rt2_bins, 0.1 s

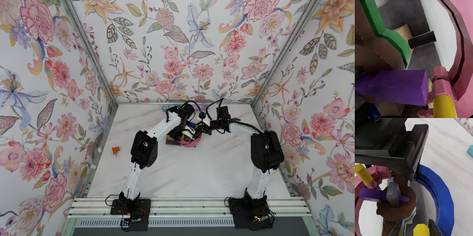R 415 -60 135, 19 86 -47, 98 -21 0, 26. L 387 44 108, 19 -2 -98, -86 48 -18, 94. Camera -128 70 892, 63 -1 -77, -1 -100 0

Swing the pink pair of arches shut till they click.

0 128 128 128 128 128 128 183 128 128 128 128 128 128 1
